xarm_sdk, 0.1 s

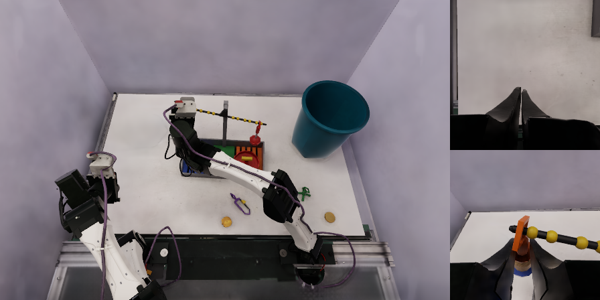R 430 163 295, 99 16 -2, 16 -97 -18, 15. L 186 366 202, 76 0 -65, 0 -100 0, 0. Camera -116 20 987, 49 -2 -87, 0 -100 2
right.set_servo_cartesian([430.0, 162.7, 295.0, -96.8, -79.6, -73.9])
right.set_gripper_position(151)
left.set_servo_cartesian([185.5, 365.5, 202.2, 179.9, -49.6, 0.1])
left.set_gripper_position(0)

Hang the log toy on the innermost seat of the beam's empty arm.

right.set_servo_cartesian([429.8, 153.7, 291.8, -96.2, -79.6, -74.5])
right.set_gripper_position(0)
left.set_servo_cartesian([185.6, 365.5, 202.3, 180.0, -49.6, -0.1])
